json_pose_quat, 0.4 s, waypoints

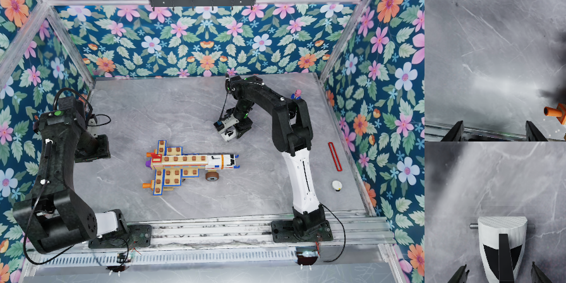R 405 -106 36, -13 18 -97, 86 51 -3, 59. L 224 365 173, 14 3 -99, 17 -99 -1, 54. Camera -148 10 877, 51 -2 -86, -3 -100 1
{"right": {"position": [0.405, -0.106, 0.036], "rotation": [0.104, -0.495, -0.861, -0.045], "gripper": 0.059}, "left": {"position": [0.224, 0.365, 0.173], "rotation": [0.010, -0.994, -0.085, -0.069], "gripper": 0.054}}

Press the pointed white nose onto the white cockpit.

{"right": {"position": [0.402, -0.095, 0.029], "rotation": [0.109, -0.493, -0.861, -0.061]}, "left": {"position": [0.225, 0.365, 0.173], "rotation": [0.010, -0.994, -0.085, -0.070], "gripper": 0.053}}
